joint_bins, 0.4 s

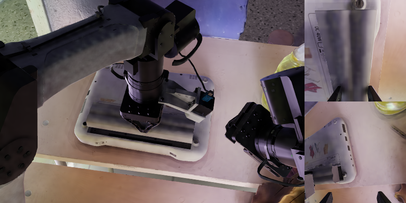R joints 34 67 49 -34 1 56, 265 -82 122, 53 34 -78, -23 -83 -51, 60. L joints -30 104 88 -74 -1 61, 295 95 81, 1 2 -100, -100 1 -1, 36. Camera -116 -1 706, 58 12 -80, 19 -98 -1

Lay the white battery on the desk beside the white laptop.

128 128 128 128 128 128 161 128 128 128 128 128 128 55
